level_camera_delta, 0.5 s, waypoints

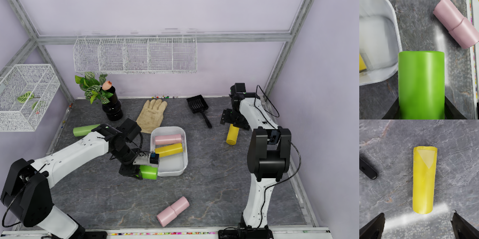R 250 757 584, 9 96 28, 95 0 -32, 80. L -153 749 346, 37 92 -12, -10 -9 -99, 44. Camera 871, 0 77 63, 100 1 0

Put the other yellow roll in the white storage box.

R500500500500500500501 L519492526509495499457
